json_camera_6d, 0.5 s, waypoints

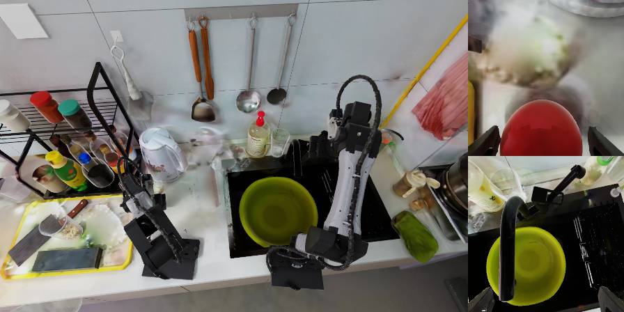R 298 -17 772, 4 8 100, 100 8 -5, 93. L -332 200 987, -6 22 97, 99 -13 9, 79. Camera 957, 1 -56 -83
{"right": {"position": [0.298, -0.017, 0.772], "rotation": [0.086, -0.993, 0.077, 0.995, 0.083, -0.049], "gripper": 0.093}, "left": {"position": [-0.332, 0.200, 0.987], "rotation": [-0.145, -0.966, 0.214, 0.988, -0.128, 0.091], "gripper": 0.079}}

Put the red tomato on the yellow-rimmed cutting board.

{"right": {"position": [0.298, -0.018, 0.772], "rotation": [0.087, -0.993, 0.076, 0.995, 0.083, -0.049], "gripper": 0.093}, "left": {"position": [-0.333, 0.198, 0.987], "rotation": [-0.143, -0.967, 0.211, 0.988, -0.126, 0.092], "gripper": 0.064}}
